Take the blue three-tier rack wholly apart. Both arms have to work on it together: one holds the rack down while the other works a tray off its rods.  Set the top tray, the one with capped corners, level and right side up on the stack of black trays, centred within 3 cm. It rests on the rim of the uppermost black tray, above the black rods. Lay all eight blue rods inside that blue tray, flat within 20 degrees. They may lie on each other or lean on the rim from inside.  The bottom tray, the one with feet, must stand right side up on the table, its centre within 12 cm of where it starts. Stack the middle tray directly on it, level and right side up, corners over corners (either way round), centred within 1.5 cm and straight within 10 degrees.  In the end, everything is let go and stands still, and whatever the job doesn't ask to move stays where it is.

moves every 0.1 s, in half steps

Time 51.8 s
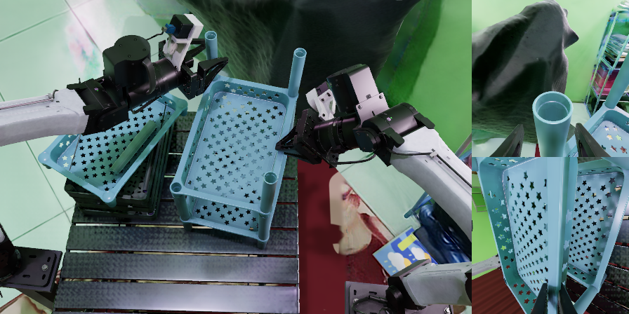C562 R523698360430569517567572485011 L493679402577515562563500422054

R541586464466508467490
R541586464466508467490 L499504498
R541586464466508467490
R541586464466508467490
R541586464466508467490
R541586464466508467490
R541586464466508467490
R541586464466508467490
R541586464466508467490
R541586464467508469490
R541586464468508466490
R541588464466508467490
R541588464466508467490 L497502499498500501460
R541588464466508467490 L494500496500500500460
R541588464466508467490 L494500496500500500465
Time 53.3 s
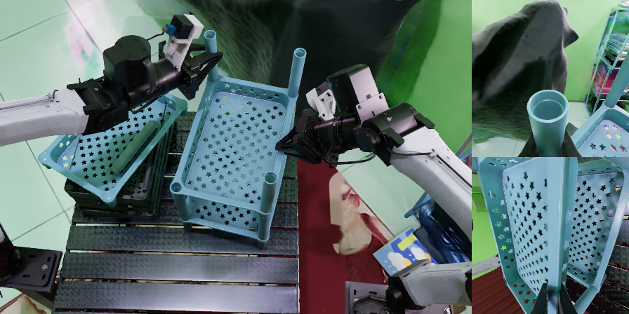C562 R523698360430569517567572485011 L493680401577516562562500422019

R541588464466508467490 L494500496500500500481
R541588464466508467490 L495500497500500500482
R541588464466508467490 L495500497500500500482
R541588464466508467490 L494458496507500489490
R541588464466508467490 L494416496515500481490
R541588464466508467490 L492382494522500472490
R541588464466508467490 L489348491528500464490
R541588464466508467490 L489350491528500464490
R543588463466508467490 L489352493527500466490
R543588463466508467490 L489352493527500466490
R541588464466508467490 L489352491527500466490
R541588464466508467490 L491352490527500466490
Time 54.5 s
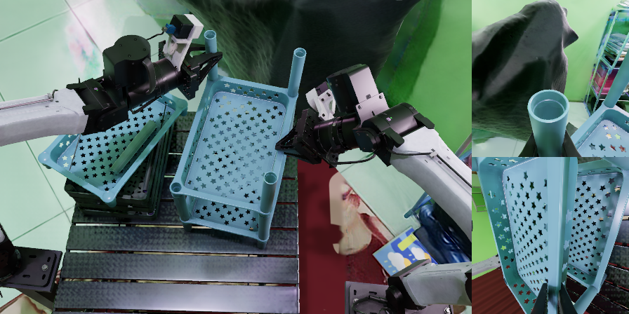C562 R523698360430569517567572485011 L493679401577516561562500422019

R541588464466508467490 L489352493529500466490
R543588463466508467490 L491356492529500466490
R543588465466508467490 L489346493531500461490
R543590465466508467490 L492418494518500477490
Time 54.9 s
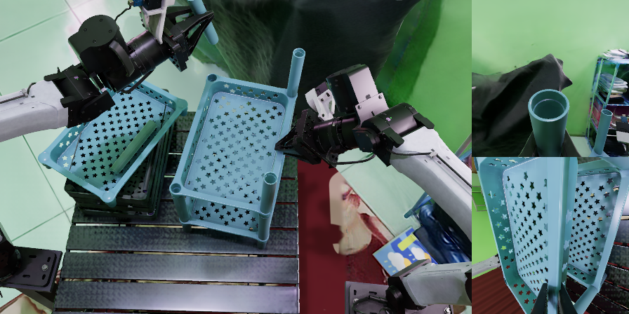C562 R523698360430569517567572485011 L490651399578488562562500422019

R543590465466508467490 L509526508498500501490
R543588465466508467490 L526594523485500518490
R543588465466508467490 L519638521467498536490
R543588465466508467490 L520642523467498536490
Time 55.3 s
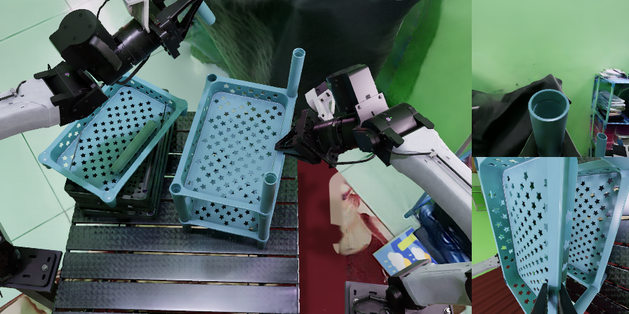C562 R523698360430569517567572485011 L487638396576474560562500422019

R543588465466508467490 L507660517456496546490
R543588465466508467490 L509652516459496543490
R543588465466508467490 L512652519462496539490
R543588465466508467490 L520648523467498536490
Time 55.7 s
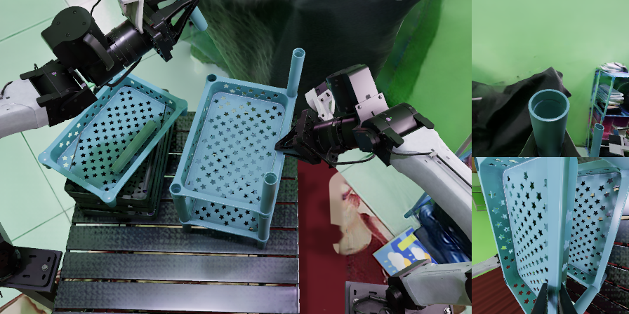C562 R522698360430569517567572485011 L485639395576481562563498422019

R543588465466508467490 L525648526469498535490
R543588465466508467490 L526646523471498533490
R543588465466508467490 L524642524472498532490
R543588465466508467490 L509652516462498539490
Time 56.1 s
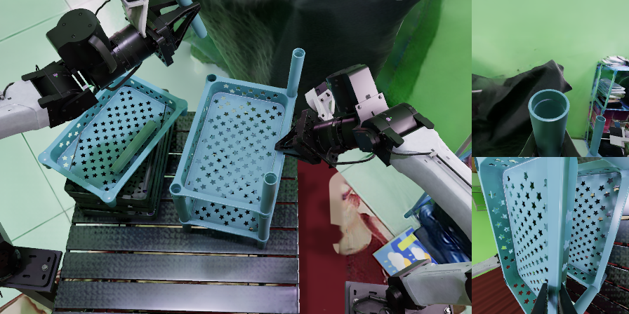C562 R522698360430569517567572485011 L486646396577490563563498423019

R543588465466508467490 L494650508456496546490
R543588465466508467490 L473624494453494544490
R543588465466508467490 L458598486455492542490
R543588465466508467490 L447578479456492539490
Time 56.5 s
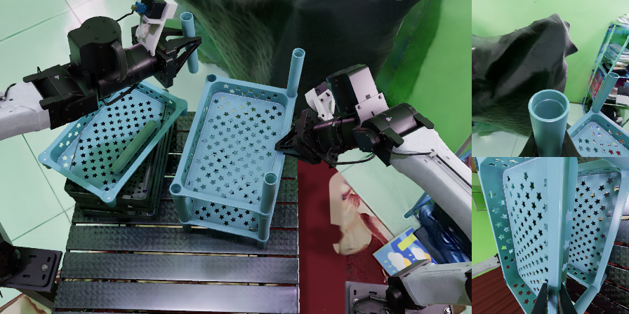C562 R522698360430569517567572485011 L484665396575521563565495425019

R543588465466508467490 L443560478459492536490
R543588465466508467490 L439556480459490536490
R543588465466508467490 L438562478459490536490
R543588465466508467490 L438568476458490539490
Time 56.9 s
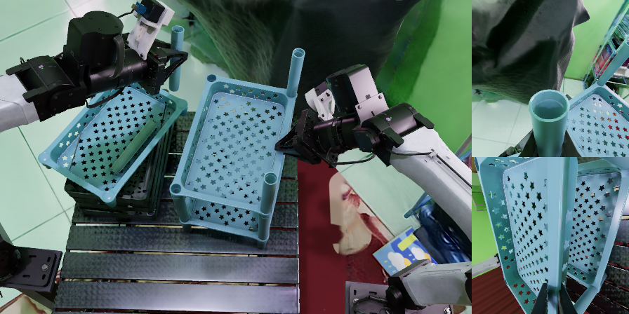C562 R522698360430569517567572486011 L477673393567544560569492428019

R543588465466508467490 L437570474456492539490
R543588465466508467490 L437568474456492539490
R543588465466510467490 L437572474456492539490
R543588465466508467490 L440584471453492542490
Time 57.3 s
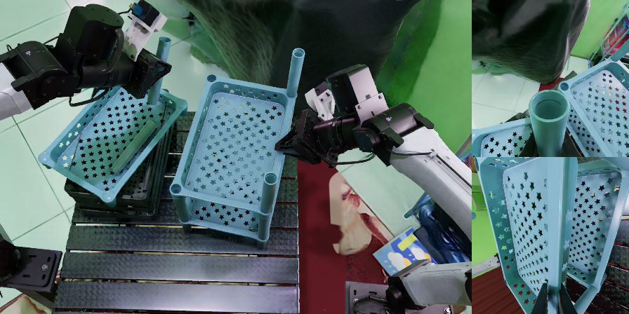C562 R522698360430569517567572486011 L469679390556564553574491433019

R543588465466510467490 L440592469451492543490
R543588465466510467490 L441588466451492543490
R543588465466510467490 L438584465450494541490
R543590465466510467490 L438578465452494541490
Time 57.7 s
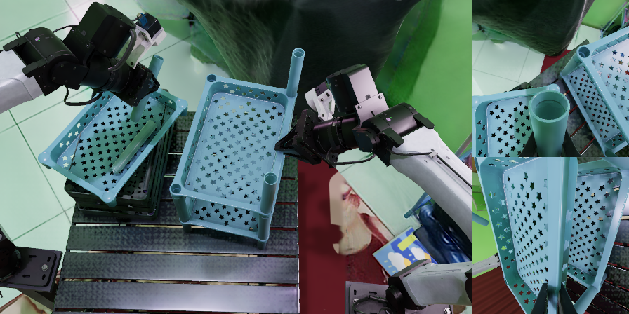C562 R522698360429569517567572486011 L462689388540582541578493438019

R543592465466510465490 L438576463452494541490
R543592465466510465490 L437574459450494541490
R543592465466510465490 L436572457450494541490
R543590465466510467490 L436570457450492539490
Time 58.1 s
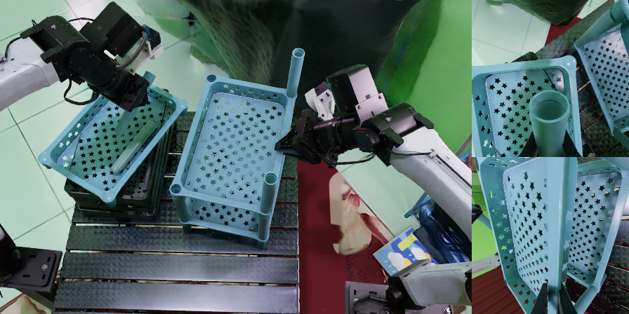C562 R522698360429569517567572486011 L455699385523594524581495442019

R543590465466510465490 L433568456450492539490
R543592465466510465490 L438572457450492539490
R543592465464510465490 L445570459453492538490
R543590465466510465490 L457554463461494529490
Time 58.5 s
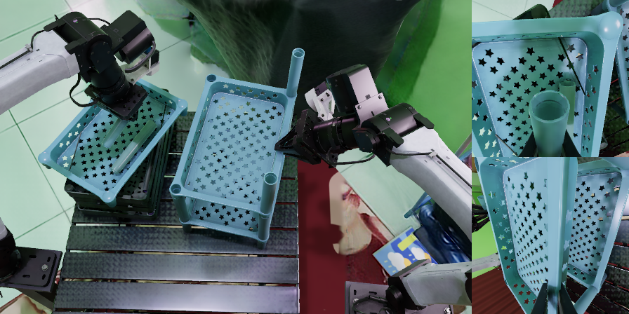C562 R522698360429569517567573486011 L448709382506600506584498446019

R543590465466510465490 L467546469469496522490
R543590465466510467490 L475536474474496519490
R543590465466510467490 L479536480478496516490
R543590465466510465490 L481538479478496516490
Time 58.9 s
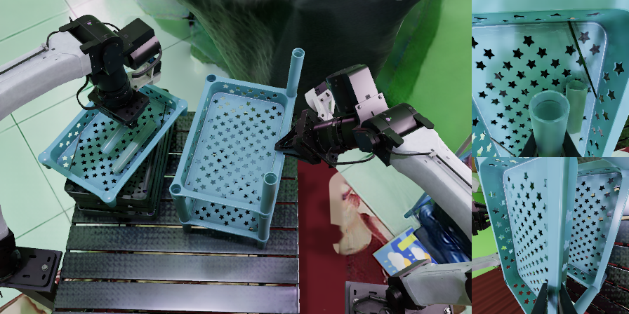C562 R522698360429569517567573486011 L447715381501600500584499446019

R543592465464510465490 L481534479480496515490
R543592465464510465490 L481530479480496515490
R543590465466510467490 L479530480480496515490
R543588465466510467490 L479530480480496515490
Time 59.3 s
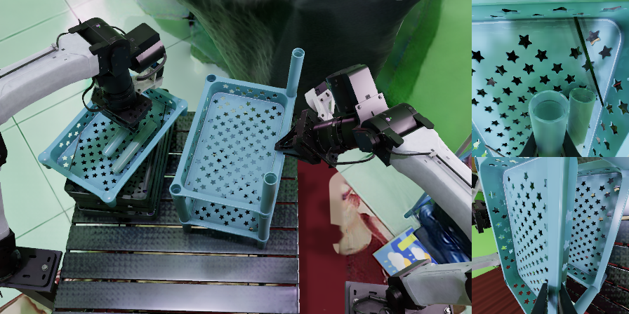C562 R522698360429569517567573486011 L447718381498600497585500447019

R543590465466510465490 L479528480481496514490
R543592465464510465490 L479520480483496512490
R543592465466510465490 L479516480485496511490
R543590465466510467490 L478512478485496511490
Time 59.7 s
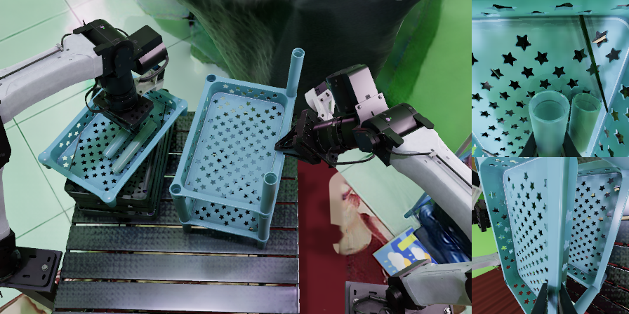C562 R522698360429569517567573486011 L447719381497600495585500448019

R545590464466510467490 L481512479484496509490
R543590465466510465490 L481512479484498509490
R543592465464510465490 L480512477484498509490
R543592465464510465490 L481510481487498511490
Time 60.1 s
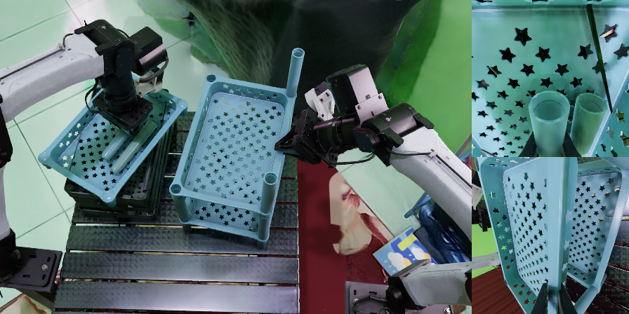C562 R522698360429569517567573486011 L446720380496600493586500448019

R543590465466510465490 L484506484490498507490
R545590464466510467490 L490502488493500504490
R545590464466510465490 L494500494
R543590465466510465490
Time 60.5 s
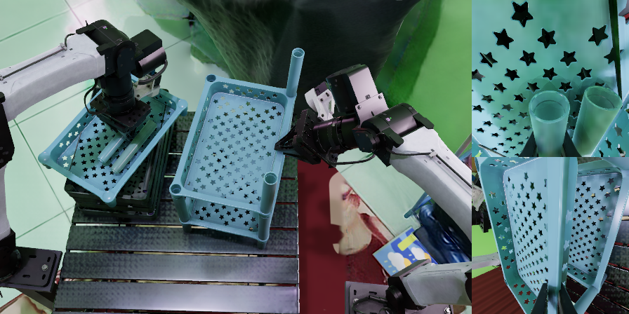C562 R522698360429569517567573486011 L444721378493599488586500449019

R543592465464510465490
R545590464466510465490
R545590464466510465490
R545590464466510465490 L503500501502500499514
R543592465464510465490 L503498501502500499511
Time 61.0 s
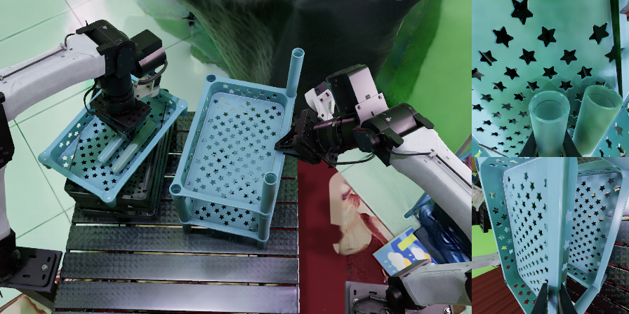C562 R522698360429569517567573486011 L444721378492599488586500449025

R543590465466510465490 L504452501514500491510
R545590464466510465490 L508408499528500483500
R545588464466510467490 L527386485535508472500
R545590464466510465490 L544374473540514460500
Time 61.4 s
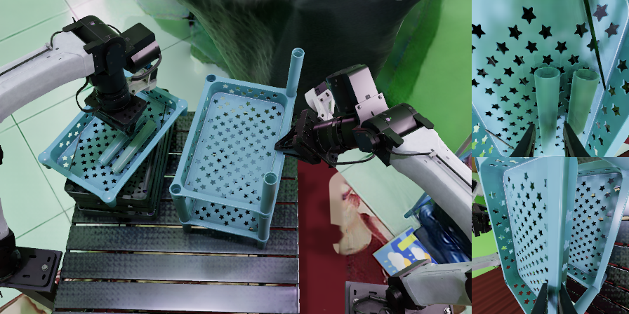C562 R522698360429569517567573486011 L445713377499600496585498448030

R543592465464510465490 L562386459538520456500
R543592465464510465490 L572410456534522456500
R545590464466510465490 L574428455530522457507
R545588464466510467490 L578430456530522455507
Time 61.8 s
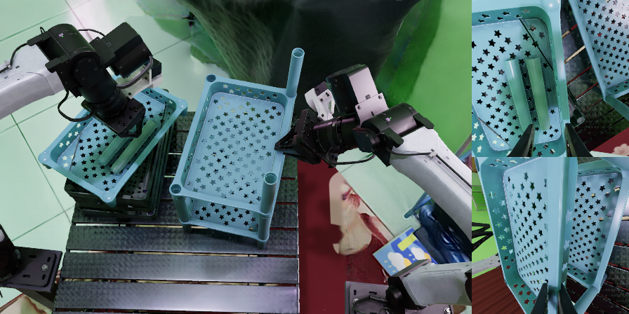C562 R522698360429569517567573486011 L453700369517598509577492437034

R545590464466510465490 L583424457530524450507
R543592465464510465490 L585414456532524448500
R543592465464510465490 L587412456533524445500
R545590464466510465490 L588414455533522445500
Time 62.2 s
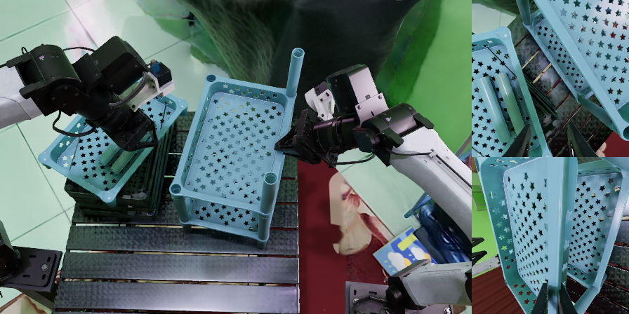C562 R522698360429569517567573486011 L464692360538591517566486426039

R545590464466510465490 L588420455531522446505
R545590464466510465490 L591422456531522446505
R545592464464510465490 L572434475525514454500
R545590464466510465490 L571436473527514454500
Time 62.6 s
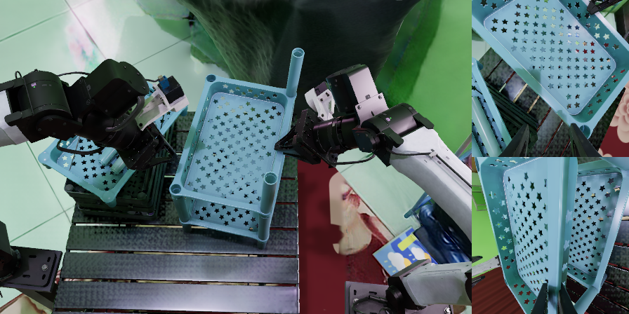C562 R522698360429569517567573486011 L474687352555582519554483417043

R545590464466510465490 L576434469530514450500
R545590464466510465490 L565438473526512456500
R545592464464510465490 L571432467527514452506
R545592464464510465490 L578432467529514447506
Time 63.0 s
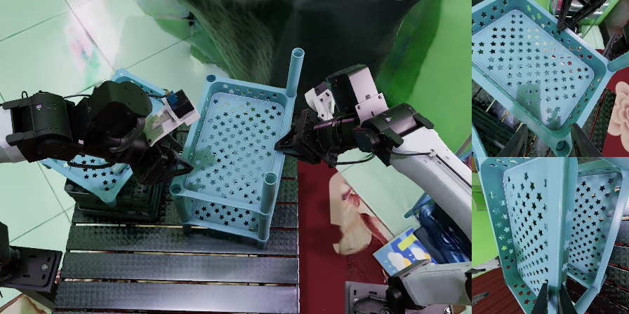C562 R522698360429569517567573486011 L482686346566572520545483412047

R545590464466510465490 L566436470527512452500
R545590464466510465490 L572434462528516449500
R545590464466510465490 L578426462528516443500
R545592464464510465490 L567428468526512450500
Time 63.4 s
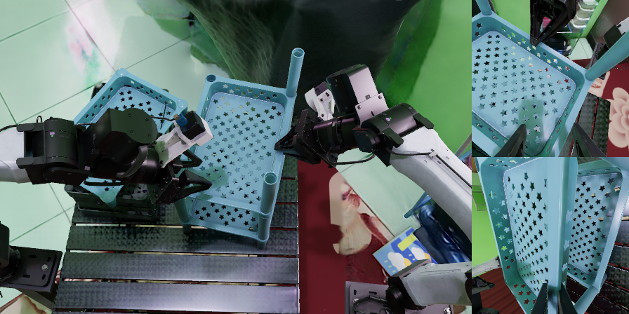C562 R522698360429569517567573486011 L489687340575563519536485408049

R545590464464510465490 L571424458527516445506
R545590464466510465490 L579420458530516442506
R545590464466510465490 L566432464524514450500
R545590464466510465490 L574438468524514450500
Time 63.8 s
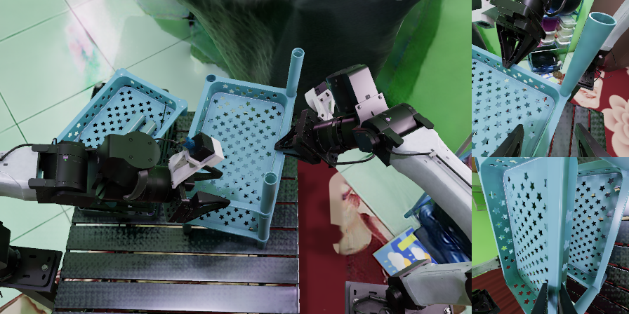C562 R522698360429569517567573486011 L499685332587547516524489403054

R545590464464510465490 L576438476524512450500
R545590464466510465490 L572442475523512453500
R545590464466510465490 L565444479520512456500
R545590464466510465490 L555440489516508459500
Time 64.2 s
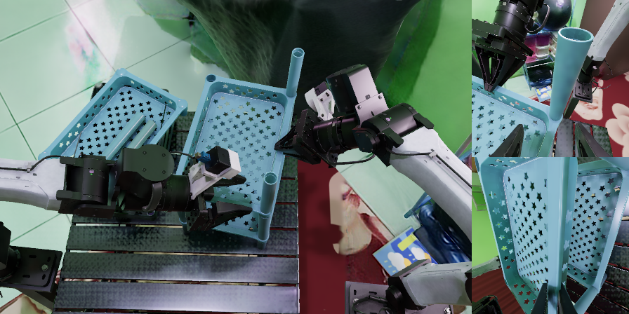C562 R522698360429569517567573486011 L508686330592536514517495402054

R545592464464510465490 L548438493513508462500
R545592464464510465490 L542444493512506467500
R543590465466510465490 L536444493511508469500
R545590464466510465490 L531442492509506470500
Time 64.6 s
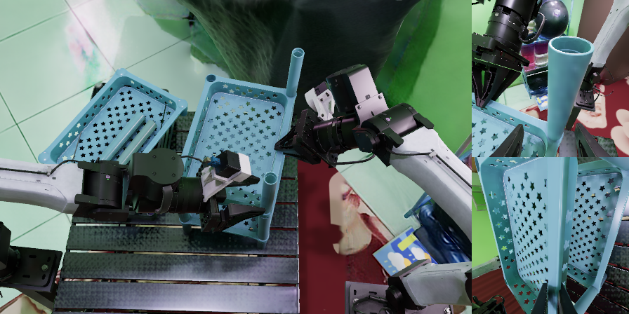C562 R522698360429569517567573486011 L514687330594530514515497401054

R545590464466510465490 L529440493507506470500
R545590464466510465490 L529438493508506472500
R545590464464510465490 L529438493508506472500
R545592464464510465490 L525436494508506472500
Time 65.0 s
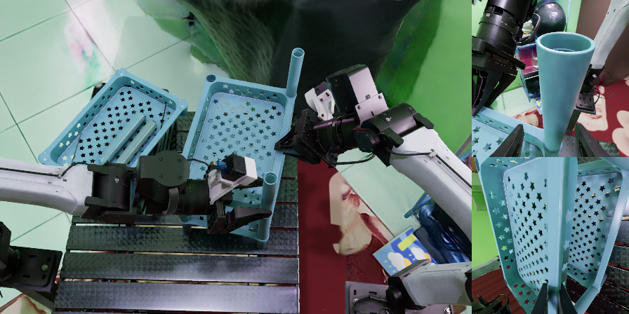C562 R522698360429569517567573486011 L516688330595528512513498401054

R545590464466510465490 L519432494506504473500
R545590464466510465490 L515430495507504475500
R545590464466510465490 L511430496505502475500
R545592464464510465490 L511432496505502475500
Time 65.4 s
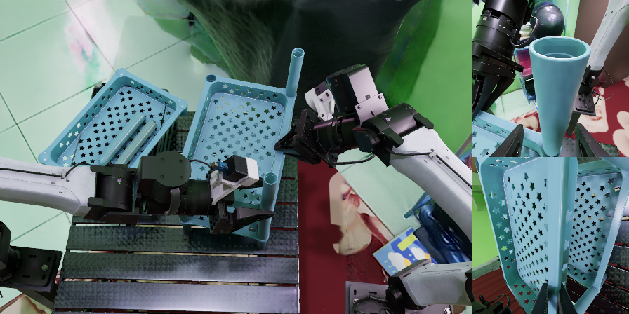C562 R522698360429569517567573486011 L517687330596526511512499401054

R545590464464510465490 L511434496505502475500
R545590464466510465490 L510440497504502480500
R545590464466510465490 L505454496503502484500
R545590464466510465490 L503472497501502491500
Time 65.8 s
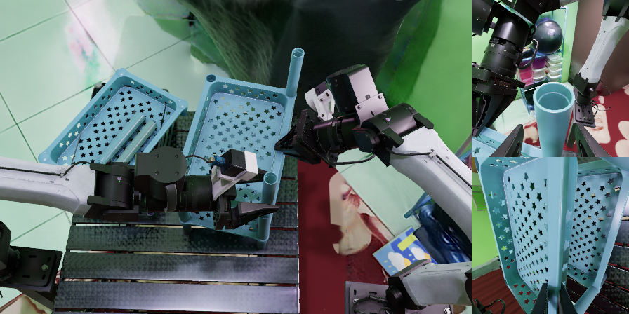C562 R522698360429569517567573486011 L519681329598518511511500401054

R545592464464510465490 L499486496
R545590464464510465490 L497494499
R545590464466510465490 L497496499
R545590464466510465490 L497496499
R545590464466510465490 L497496499
R545590464464510465490 L497496499
R545590464466510465490
R545590464466510465490
R545590464466510465490
R545592464464510465490
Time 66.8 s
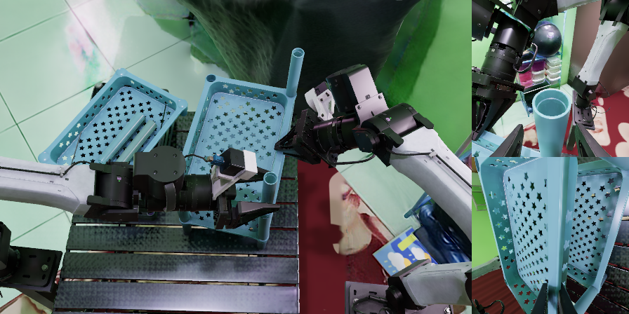C562 R522698360429569517567573486011 L519679329598516511511500401054

R545592464464510465490
R545590464466510465490
R545590464466510465490
R545590464466510465490
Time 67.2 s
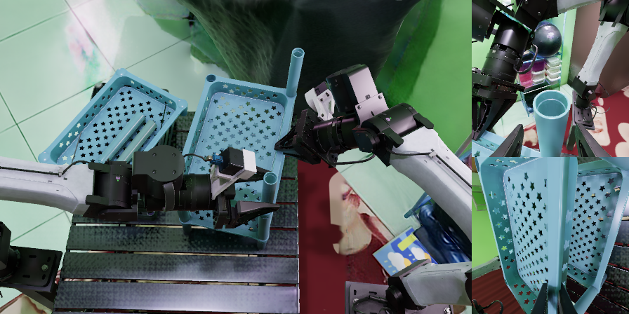C562 R522698360429569517567573486011 L519679329598516511511500401054

R545592464464510465490
R545590464464510465490
R545590464466510465490
R545590464466510465490 L503502501500498500460
R545590464466510465490 L503502501500498500460
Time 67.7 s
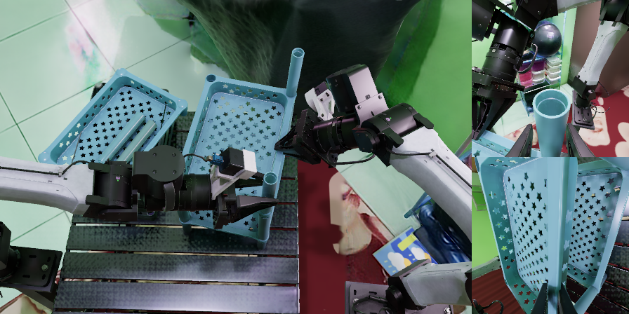C562 R522698360429569517567573486011 L519679329598517511511500401028

R545592464464510465490 L503502503500498500465
R545590464464510465490 L503502503500498500481
R545590464466510465490 L503502501499500498482
R545590464466510465490 L503502501499500498482
R545590464466510465490 L503462501502500487490
R545592464464510465490 L502420499502500474490
R545590464464510465490 L500386500503500463490
